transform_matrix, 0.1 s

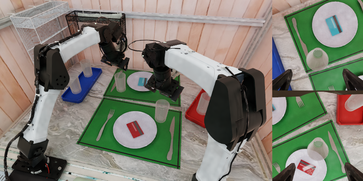R 315 -139 181, 31 -14 -94, -42 -91 0, 91. L 493 118 177, 39 -13 -91, -34 -94 -1, 92. Camera -173 -117 627, 73 15 -67, 20 -98 0
right matrix: 0.853 -0.422 0.308 0.315 -0.397 -0.907 -0.144 -0.139 0.339 0.000 -0.941 0.181; gripper: 0.091
left matrix: 0.855 -0.339 0.392 0.493 -0.313 -0.941 -0.132 0.118 0.414 -0.009 -0.910 0.177; gripper: 0.092

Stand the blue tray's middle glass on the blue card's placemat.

right matrix: 0.853 -0.422 0.307 0.315 -0.397 -0.907 -0.143 -0.139 0.338 0.001 -0.941 0.181; gripper: 0.092
left matrix: 0.853 -0.339 0.396 0.492 -0.309 -0.941 -0.140 0.117 0.420 -0.003 -0.907 0.185
